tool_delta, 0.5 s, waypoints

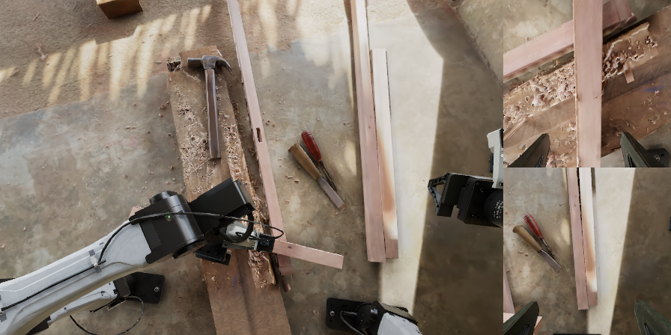R 353 465 88, 4 89 46, 99 1 -12, 92. L -56 609 16, 25 97 -6, -23 0 -97, 69. Camera 771, -1 96 26, 100 1 0

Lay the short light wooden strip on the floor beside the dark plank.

R500500500 L492506531499498499501
